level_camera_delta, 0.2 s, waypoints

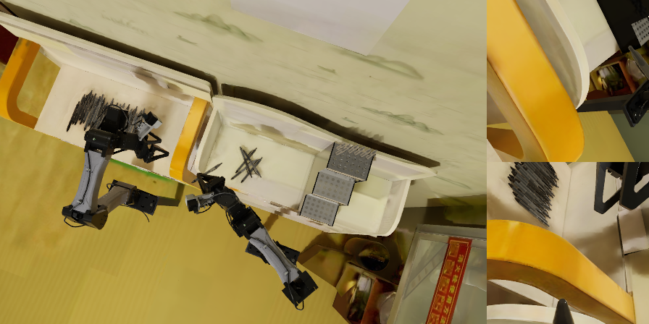R -149 1228 115, -71 36 61, 10 -80 59, 10. L -282 1216 220, 77 63 -4, 45 -59 -67, 81. Camera 1508, 0 99 14, 100 0 0

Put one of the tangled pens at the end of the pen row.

R449439491555479493493 L553473453454508474499
